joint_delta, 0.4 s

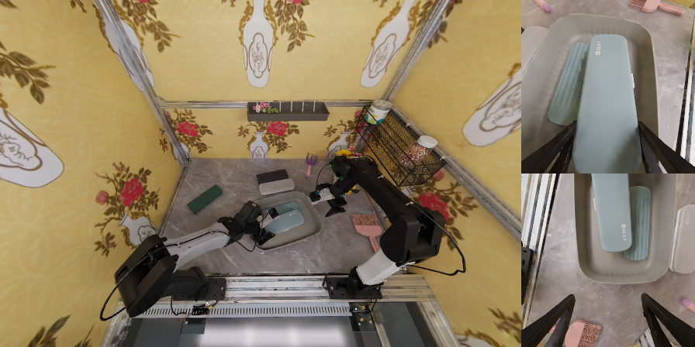R joints 8 98 88 -83 -20 -99, 285 -208 173, -10 33 -94, 96 27 -1, 89. L joints -44 80 39 -8 17 16, 220 26 93, 25 -65 -72, -92 -40 4, 75. Camera -59 61 800, 65 0 -76, 0 -100 -1

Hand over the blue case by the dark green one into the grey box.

R500500500500500500501 L496517521546540533459
